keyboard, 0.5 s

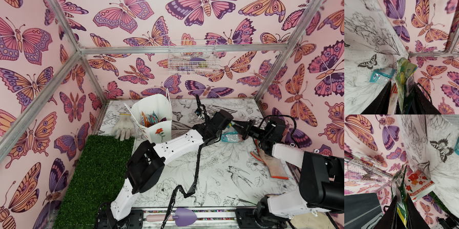R 316 625 453, -70 21 68, -25 82 -52, 18. L 232 590 454, 42 47 78, 45 -85 27, 42. Camera 798, -1 77 64, 100 1 0

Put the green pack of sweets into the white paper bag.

R> x5 L> r1 w1 x20
